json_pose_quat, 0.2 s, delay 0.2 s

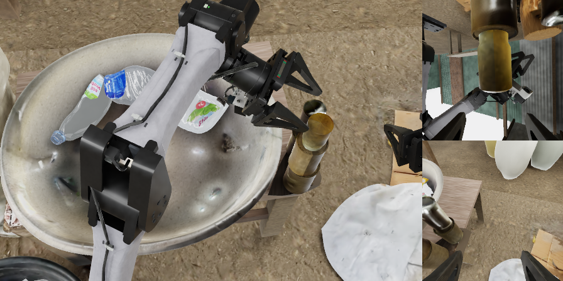R 359 -318 234, 82 27 -50, 33 -94 2, 70. L 340 -118 318, -34 -86 -39, 92 -38 4, 69. Camera -2 20 863, 46 3 -89, 2 -100 -2
{"right": {"position": [0.359, -0.318, 0.234], "rotation": [0.074, -0.854, -0.150, -0.493], "gripper": 0.070}, "left": {"position": [0.340, -0.118, 0.318], "rotation": [0.321, 0.701, 0.453, -0.447], "gripper": 0.069}}

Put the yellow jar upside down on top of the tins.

{"left": {"position": [0.343, -0.117, 0.306], "rotation": [0.309, 0.691, 0.460, -0.464]}}
